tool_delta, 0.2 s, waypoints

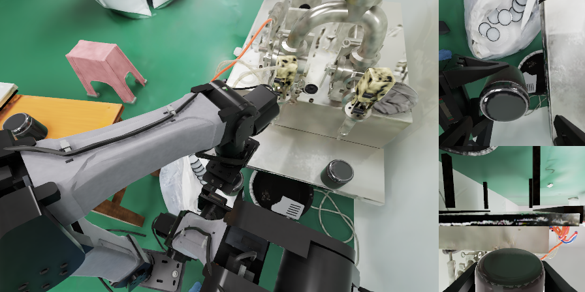R -14 550 181, 43 34 83, -88 -2 47, 62. L -5 472 194, 2 100 2, 54 -3 84, 91. Camera 582, -7 87 49, 100 8 0

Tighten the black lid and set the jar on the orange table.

R505499498501499497484 L497489507505501499501
